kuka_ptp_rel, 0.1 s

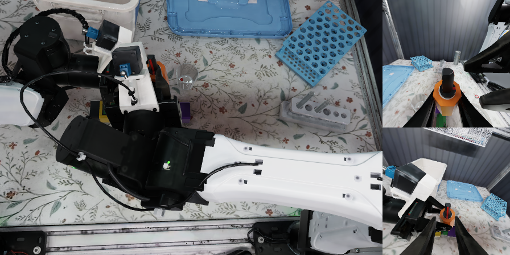R joints 75 95 71 -30 69 40, 252 10 235, 95 -5 -30, 2 -98 20, 33. L joints -25 106 41 62 69 -3, 282 -3 181, -8 -100 -1, -99 8 10, 36. Camera -1 3 694, 34 -12 -93, -4 -99 11

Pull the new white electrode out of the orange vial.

R: GRIP(34.2)
L: GRIP(0.0)
